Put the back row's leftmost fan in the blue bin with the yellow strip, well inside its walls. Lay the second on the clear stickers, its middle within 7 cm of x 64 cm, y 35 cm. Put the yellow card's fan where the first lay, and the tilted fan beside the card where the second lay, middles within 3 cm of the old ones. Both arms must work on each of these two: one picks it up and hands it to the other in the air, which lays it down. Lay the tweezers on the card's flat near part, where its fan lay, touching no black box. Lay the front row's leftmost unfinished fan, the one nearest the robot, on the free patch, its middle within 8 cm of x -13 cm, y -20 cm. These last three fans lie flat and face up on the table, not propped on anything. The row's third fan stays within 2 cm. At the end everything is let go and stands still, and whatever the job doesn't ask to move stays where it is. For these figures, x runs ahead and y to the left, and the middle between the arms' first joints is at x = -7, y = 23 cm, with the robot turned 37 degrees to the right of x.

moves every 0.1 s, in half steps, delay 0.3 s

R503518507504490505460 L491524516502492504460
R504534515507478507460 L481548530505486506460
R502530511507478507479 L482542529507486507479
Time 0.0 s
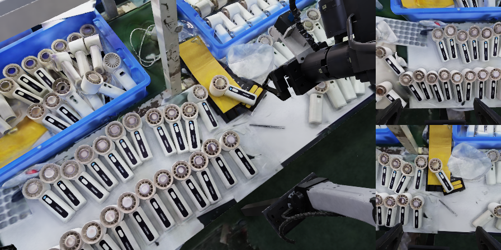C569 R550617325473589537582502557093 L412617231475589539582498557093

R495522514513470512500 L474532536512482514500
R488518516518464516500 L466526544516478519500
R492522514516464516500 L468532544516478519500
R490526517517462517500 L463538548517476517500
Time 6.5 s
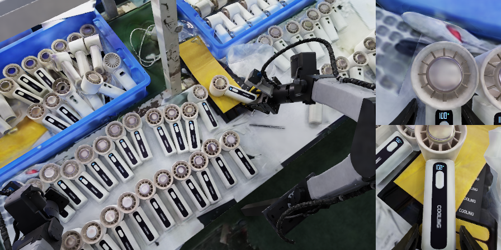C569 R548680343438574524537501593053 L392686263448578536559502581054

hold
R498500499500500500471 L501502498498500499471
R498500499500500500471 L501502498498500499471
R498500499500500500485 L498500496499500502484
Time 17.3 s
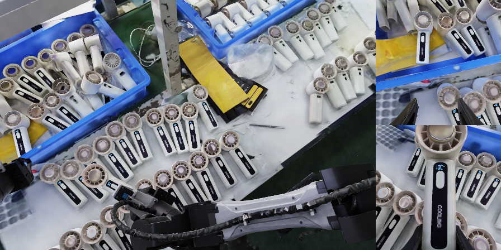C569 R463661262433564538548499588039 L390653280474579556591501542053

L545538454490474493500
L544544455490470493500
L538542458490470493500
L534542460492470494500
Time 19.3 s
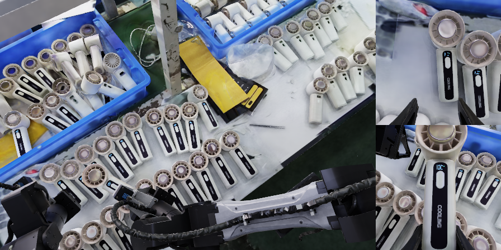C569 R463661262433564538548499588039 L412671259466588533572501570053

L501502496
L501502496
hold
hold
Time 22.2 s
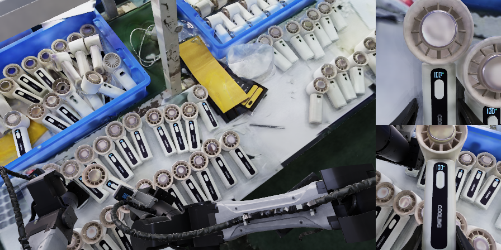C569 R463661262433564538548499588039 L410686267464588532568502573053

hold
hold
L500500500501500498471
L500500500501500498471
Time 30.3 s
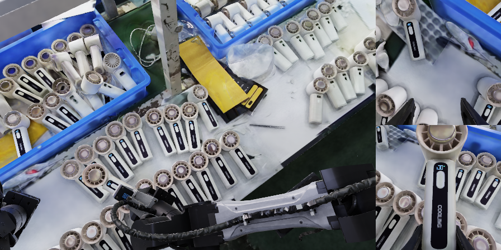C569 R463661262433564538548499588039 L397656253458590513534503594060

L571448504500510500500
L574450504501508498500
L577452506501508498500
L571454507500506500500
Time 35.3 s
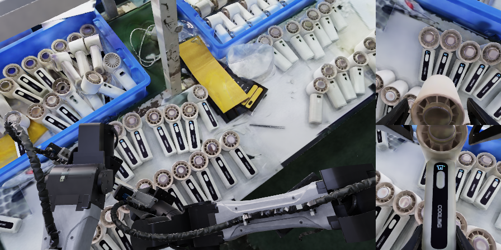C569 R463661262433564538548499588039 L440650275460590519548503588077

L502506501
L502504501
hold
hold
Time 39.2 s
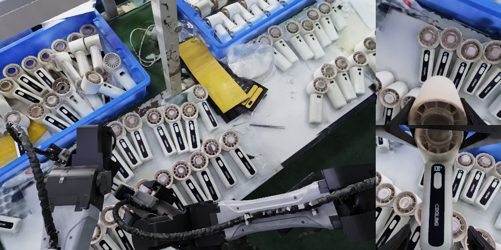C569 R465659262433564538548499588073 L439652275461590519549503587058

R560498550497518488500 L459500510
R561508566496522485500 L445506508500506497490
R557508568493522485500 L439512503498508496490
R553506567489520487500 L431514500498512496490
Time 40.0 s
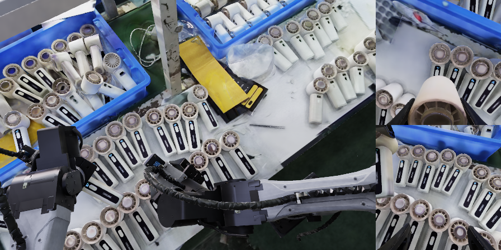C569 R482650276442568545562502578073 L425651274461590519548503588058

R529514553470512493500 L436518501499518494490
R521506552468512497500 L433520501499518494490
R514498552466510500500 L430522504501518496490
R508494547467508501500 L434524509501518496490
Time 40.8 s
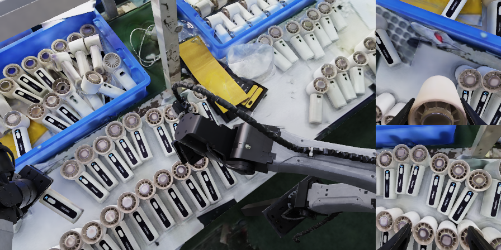C569 R496652302456582537579516559073 L399654267465592519555504584058

R511516553464504496500 L447558519502516494490
R511516553468504497500 L456564520502514494490
R514520557470504498500 L468574521500510493490
R513522554471500496500 L478578521502508494490
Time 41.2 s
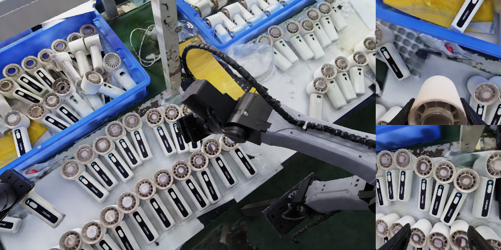C569 R499654313461588527585523548073 L388657265467592519558504581058

R510522554472500497500 L488578521503508492490
R511526560478498499500 L494578515501506491490
R511528553483494500500 L495570514501504491490
R508528547487492501500 L496560512500504493490
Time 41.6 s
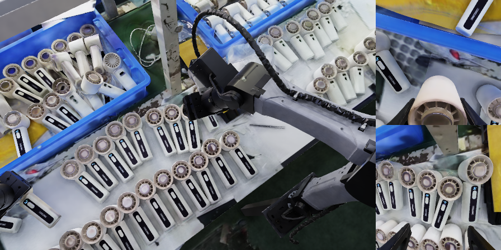C569 R503656324463591520588527539073 L384665266469593519560504580058

R500524537490492500500 L499550512500504493490
R498520530494490501500 L500548510500504493490
R496518526494490501500 L501548508500502493490
R497516525494492501500 L503548507499502492490
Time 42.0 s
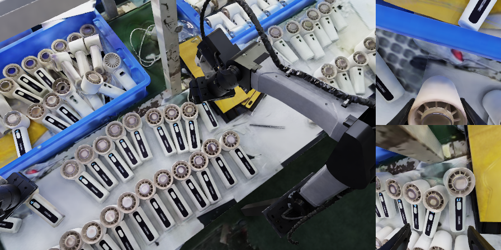C569 R508659335465593514589529534073 L383672267471594518561504579058

R494516523496492502500 L503546507499502492490
R493516517496492502500 L504544505499502492490
R493516517496492502500 L503540507500502493490
R492516519496494502500 L503540507500502493490
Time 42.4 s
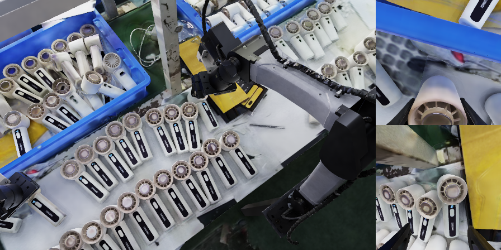C569 R509661339465593513589529535073 L383674267471594518561504579058

R490514520496494502500 L504542505500502493490
R490512517496494502500 L505544504499502492490
R488510513496494502500 L505540504499502492490
R488510506496494502500 L505536504500502493490
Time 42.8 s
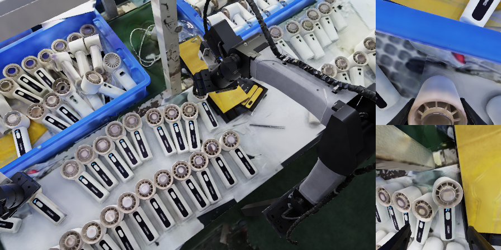C569 R510662341465593513589529535073 L383676267471594518561504579058

R488510503496494502500 L505532504500502493490
R487510501496494502500 L505530504500502493490
R487512501496494502500 L505530504500502493490
R487512501496494502500 L503528502500502493490
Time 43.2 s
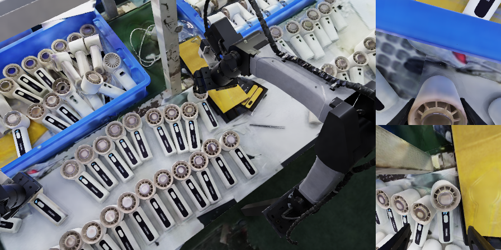C569 R510662343465593513589529536073 L383677267472594517561504579058

R489510502496496502500 L504520501
R492504501 L502508501
R494498501
hold
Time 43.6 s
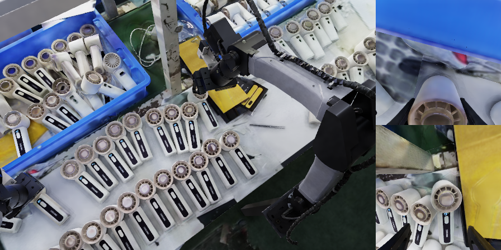C569 R510663343464593512588529537073 L383681267475595517562502579058

hold
hold
hold
R500510503491498496500 L500498500499500502517
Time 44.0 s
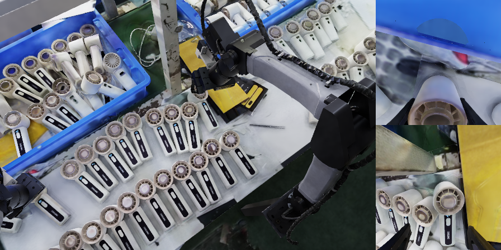C569 R509663343463592511588531537073 L383681267475595518562502578058

R495520506483494493500 L500498500500500500517
R495528511476492492500 L500498500500500500512
R499536504470490491500
R504536498468490489500 L504468495502500504500
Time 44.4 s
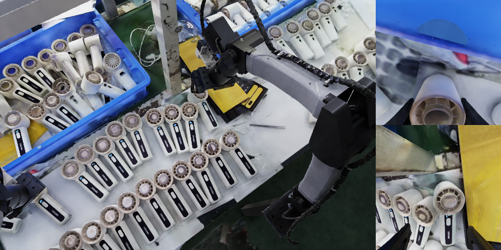C569 R508663344464593509588531537073 L383681267475595518562502578067

R503532492467488488500 L509440491505500506500
R506522485474490491500 L509440491504500505500
R508526481476492492500 L522428479507500510500
R512530479480494493500 L532432469507500510500
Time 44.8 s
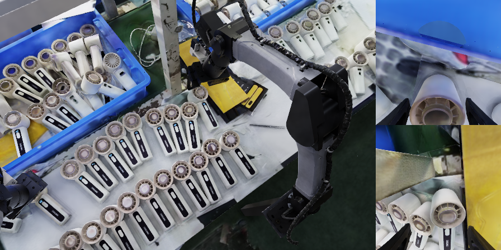C569 R505669349467594495587532538073 L383681267475595518562502578073

R508532489482496494500 L538438461507500510500
R507530490486496495500 L527448473506500509500
R507524490491498496500 L522458479505500511500
R507518490494498498500 L520470482503498510500
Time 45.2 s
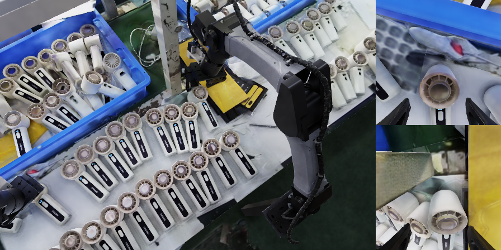C569 R505673348470594486586533538073 L387671263472594521562500579073

R507518490 L524474480501498508500
R507520490494500498500 L519470484504498508500
R507524490494500498500 L514470488506498509500
R507526490494500498500 L513474489504498508500
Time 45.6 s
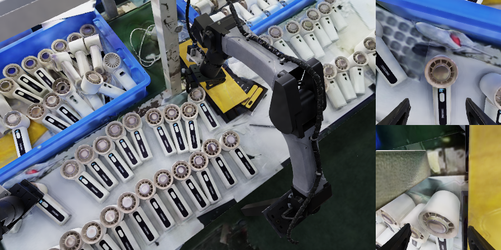C569 R505675348471594484586533538073 L390667260470593523562501578073

R507528490494500498500 L513476489504498508500
R507528490494502498500 L514476491504498508500
R507526490495502496500 L513478489504498508500
R507522490495502496500 L509480494503498507500
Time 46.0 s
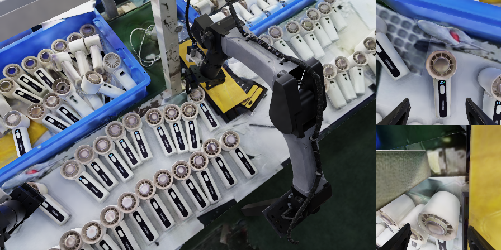C569 R505676348470594484586533539073 L392665258468592525563501578073

R509518491495502496500 L504484498503498507500
R509518491495502496500 L504488498501498506500
R509518491495502496500 L504488498501496506500
R507514493495502496500 L504488498502496504500
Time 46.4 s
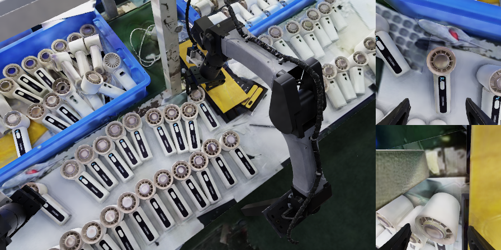C569 R505677348470594484586534539073 L393663257467591526563501578073

R505508496 L501488498
R504506498 L500492497
R504506498
R504504498
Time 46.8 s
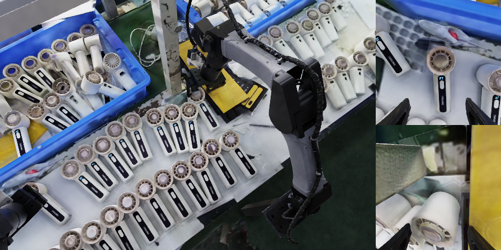C569 R506679347471594483586533538073 L393662257466590526562501578073

R504504498
R504504498
R504504498
R503504500
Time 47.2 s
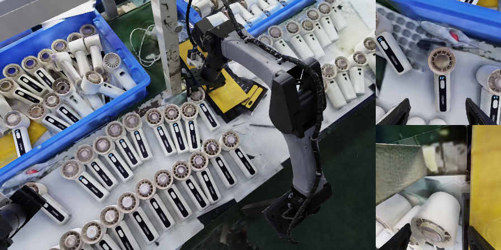C569 R506679347471594482586534538073 L393662257465590526561501579073

R503504500
R503504500
R503504500
R503504500498498499470 L527498500503508502478
R503502500498498499470 L553496499506514505478
R507504500500498497484 L578490497510520507489
R505508494 L584482503513522509500
R505508494 L561482507511518508500
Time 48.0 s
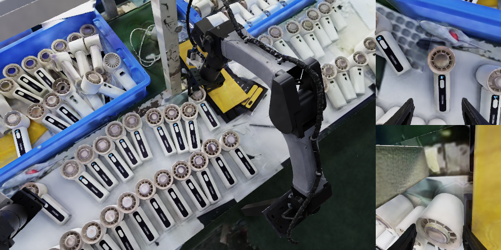C569 R505678348469593483586535536046 L397663256465590527563501578052

R505508494 L560486506511518508500
R505508494 L564490504510518507500
R505508494 L559494500508516506500
R504482495501500496500 L562490503510516507500
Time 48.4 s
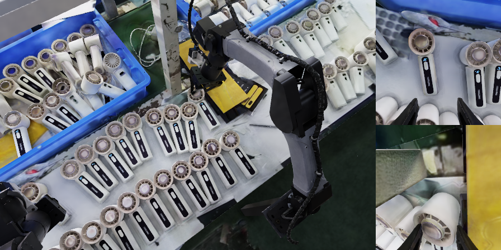C569 R506678348469593483586536536045 L410660256465587536571499570052

R505456496 L565490502511516508500
R505450496502502497500 L558494502510514507500
R500424493506502505500 L560490502510514507500
R494398491513504512500 L559490503510512507500
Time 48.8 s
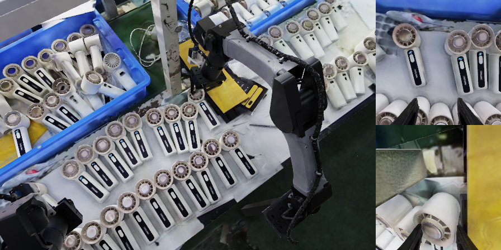C569 R506678347470594482586534537044 L420659255467584542578499563052

R490386493517504517500 L558494502508512506500
R490366483525508523500 L559492500508512506500
R490356473530510527500 L557492499510512507500
R488362469530510527500 L557492499510512507500
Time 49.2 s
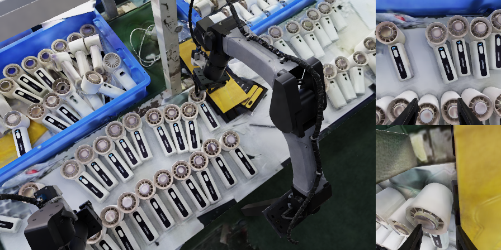C569 R510676345477595480589529536044 L432658255469581550584499555052

R475364473536512528500 L559492500510512507500
R471372469536512528500 L560492502510510507500
R469382468533514526500 L556494501510510507500
R454388465535516523500 L556492501510508507500
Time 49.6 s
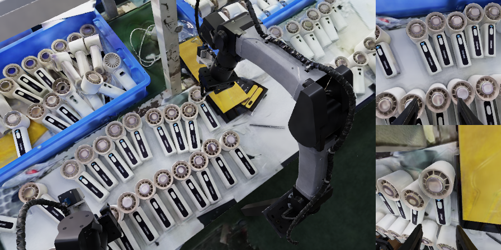C569 R514663338476596489589527537044 L444657254472577557589499545052

R443396459536518518500 L556490504510508507500
R440408457533518516500 L555490505508508506500
R434418455531520515500 L555492510508506506500
R432426458531524512500 L557492514508504506500
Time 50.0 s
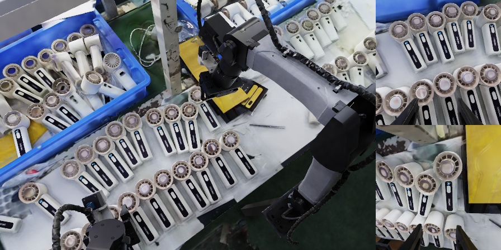C569 R511654329477597500590521538044 L456656254476574563593500536052

R434432462528524513500 L556492515508504506500
R430432460528526513500 L554494524506502505500
R429430461528528513500 L555486532508498503500
R430432464527526514500 L554480539508498503500
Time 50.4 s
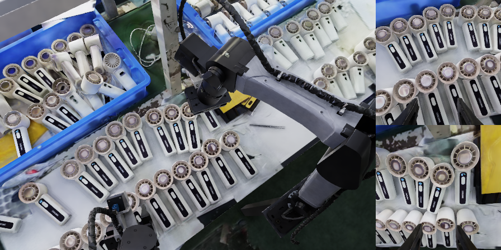C569 R504651319483598509592512538044 L466655254479571567596501529052

R429440459523526512500 L555476547509496501500
R438446460519526511500 L548478547509494501500
R442446464518526513500 L543482546507494500500
R455448473515524513500 L532484538504494501500
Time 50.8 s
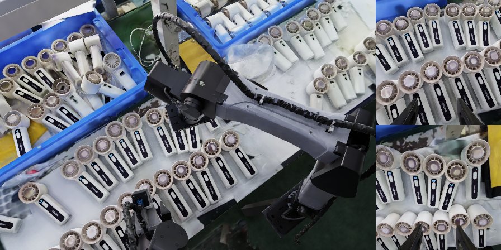C569 R494649309490597523594502533044 L477655258481570569597502525052

R464448479512522514500 L525486533504494501500
R467448481510520517500 L522488528503494502500
R470450481507516517500 L520492524
R471452482507514517500 L516494522
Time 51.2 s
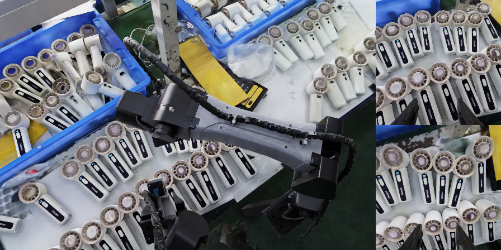C569 R487648304497595531596494527044 L484653263480569570597501526052

R472454485506512519500 L512494518
R473456486506512519500 L511496515
R474456484503512520500 L511498515
R472454485503512520500 L511498515
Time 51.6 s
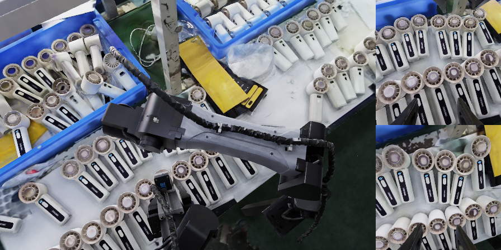C569 R485647301501594534597491524044 L487652265480568570596501527052

R475454487502510521500 L509500514
R480456490502508521500 L505500511
R485458494502508521500 L503500507
R482458497501508523500 L500500507
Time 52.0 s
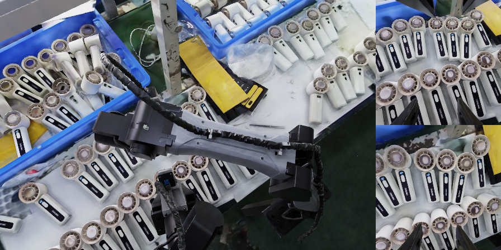C569 R483647299503593536597488521044 L489652267480568571596501527052

R481458496501506523500 L500500507
R479458495500506524500 L500500507
R482464494499504522500 L499500504
R487470493500502517500
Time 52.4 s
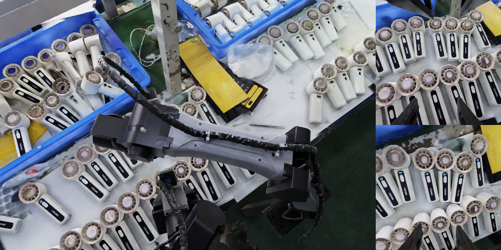C569 R483646299504593537597488520044 L489652267480568570596501527052

R489474495499502514500
R494476495499500512500
R497482498499500509500
R498494499
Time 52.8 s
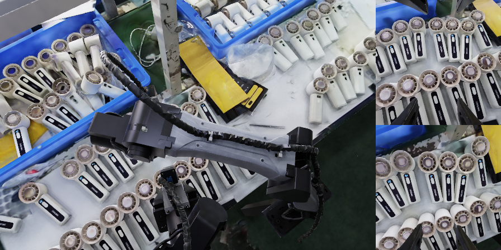C569 R481644299499593537598493518044 L489652268478568570596503528052

hold
R502508501
R502508501
R503508502
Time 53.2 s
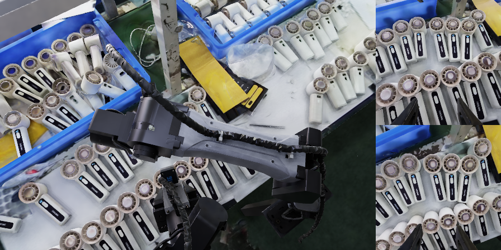C569 R481640298495593537598498518044 L489652268478568570596503528052

R503508502
R503508502
R503508502
R502506501
R502504501
R500504500
hold
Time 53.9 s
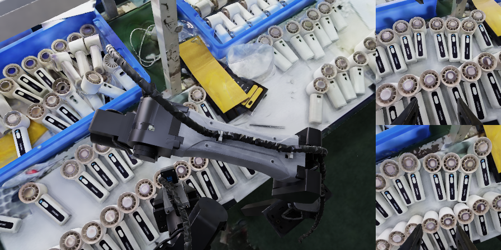C569 R481641298495593537598498518044 L489652268478568570596503528052

R520512520498498499530
R541520539494496501530
R559522555493494503516
R557504565495492511500
R537494551497488515500
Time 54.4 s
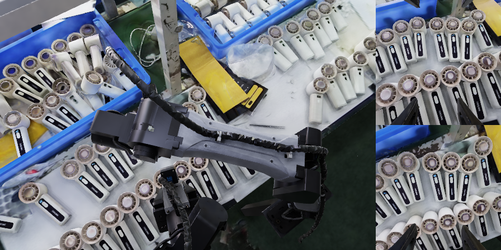C569 R482644299497593536598496518065 L489652268478568570596503528052

R531500547495486514500
R532508548493484513500
R531510542493486510500
R537508548495486511500
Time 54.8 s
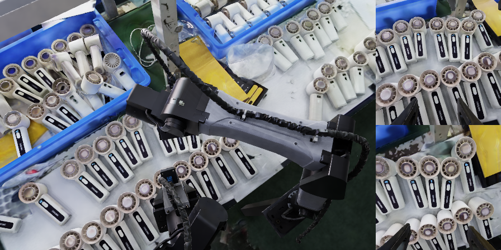C569 R495648309498595532598496518073 L489652268478568570596503528052

R538508550495484511500
R533506543496484509500
R530512551497486510500
R524516556497486510500
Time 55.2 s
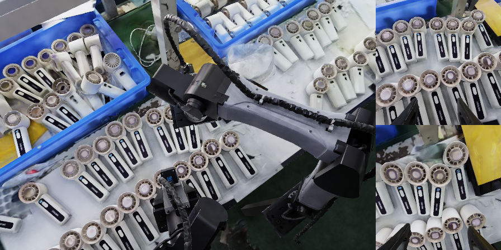C569 R504652317495596526598499521073 L489652268478568570596503528052

R520518551497486510500
R506520556499488509500
R491526553500488507500
R482534549498488506500
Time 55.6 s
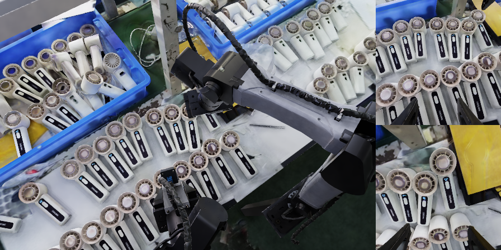C569 R511656326493597523597501523073 L489652268478568570596503528052

R480534542499490504500
R478524538501492506500
R477514535503494507500
R475510534503496507500
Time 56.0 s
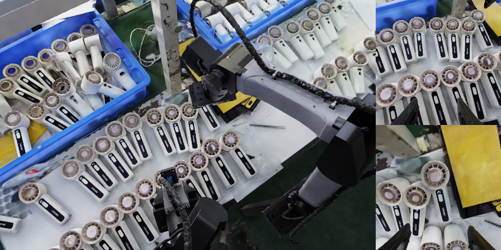C569 R512661333491597521596503526073 L489652268478568570596503528052

R477508532503496507500
R477504528504496505500
R479504526504496505500
R479504526504498505500
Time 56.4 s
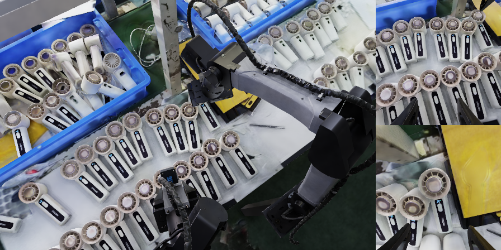C569 R511665336491597521596503527073 L489652268478568570596503528052

R480504528
R484502523
R486498519
R487496515
